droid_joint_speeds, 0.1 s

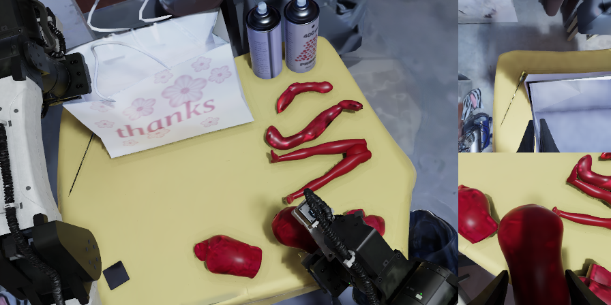R joints 36 44 22 -26 4 3, 202 -98 85, 58 33 -74, 51 -86 1, 60. L joints 3 129 140 -73 3 2, 531 248 219, 48 -2 -88, -1 -100 2, 6. Camera 9 -10 861, 45 3 -89, -19 -97 -12

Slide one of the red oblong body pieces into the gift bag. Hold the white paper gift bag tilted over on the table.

[-0.46, 0.46, 0.49, -0.12, -0.50, -0.14, 0.81, -0.11, -0.78, -1.23, 0.76, -0.28, -0.09, 1.00]
